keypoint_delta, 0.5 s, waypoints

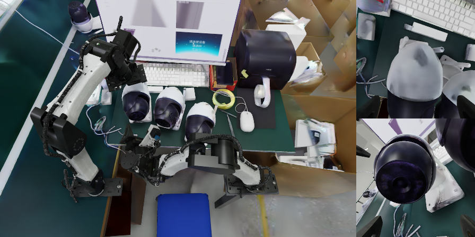R -152 777 364, -19 10 98, 74 67 7, 93. L -178 660 504, 5 95 30, 96 -13 25, 94. Camera 887, 1 88 47, 100 -1 0

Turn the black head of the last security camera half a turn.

R488474508528470508513497501 L499506512504510478489499498
